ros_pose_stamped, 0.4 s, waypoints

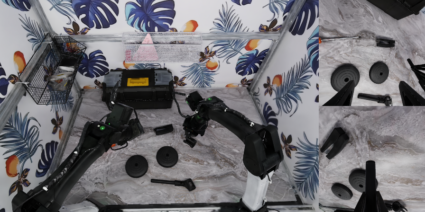R 341 -92 114, 4 27 -96, -40 -88 -26, 15. L 293 151 220, 53 -27 -81, 26 -86 45, 67. Camera -118 54 883, 64 -1 -77, -2 -100 0
right_pose: {position: {x: 0.3411, y: -0.0921, z: 0.1138}, orientation: {x: -0.970, y: 0.203, z: 0.005, w: 0.136}}
right_gripper: {position: 0.0153}
left_pose: {position: {x: 0.2931, y: 0.1515, z: 0.2198}, orientation: {x: 0.932, y: 0.188, z: 0.244, w: 0.192}}
left_gripper: {position: 0.0670}

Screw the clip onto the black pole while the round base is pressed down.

right_pose: {position: {x: 0.3020, y: -0.0412, z: 0.1254}, orientation: {x: -0.927, y: 0.285, z: 0.187, w: 0.157}}
right_gripper: {position: 0.0000}
left_pose: {position: {x: 0.2337, y: 0.0929, z: 0.2538}, orientation: {x: 0.929, y: 0.321, z: 0.091, w: 0.157}}
left_gripper: {position: 0.0664}
